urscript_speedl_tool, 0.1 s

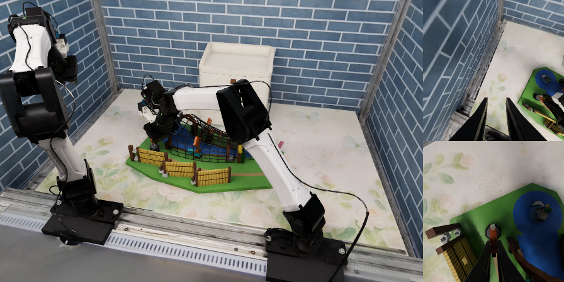R -193 628 815, -36 86 35, 69 0 72, 11. L -444 416 832, -8 82 56, 99 -1 15, 31. Camera 704, 0 62 79, 100 0 0

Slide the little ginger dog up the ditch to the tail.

speedl(in_tool([-0.024, 0.004, -0.011, -0.02, 0.04, 0.03]), a=5) # right
rq_move(255) # right
speedl(in_tool([0.000, 0.000, 0.000, 0.00, 0.00, 0.00]), a=5) # left
rq_move(169) # left
